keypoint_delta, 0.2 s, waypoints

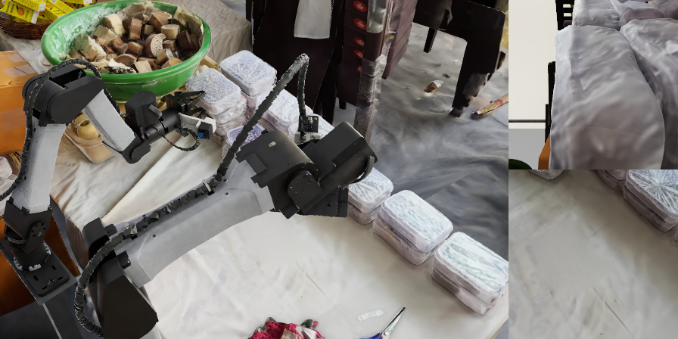R 78 599 588, 7 71 70, 99 0 -10, 93. L -136 780 1090, 69 0 72, 0 100 0, 48. Camera 917, 0 68 73, 100 0 0

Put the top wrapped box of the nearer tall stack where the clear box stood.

R500500500496500500505500499 L504494494500486500500511500
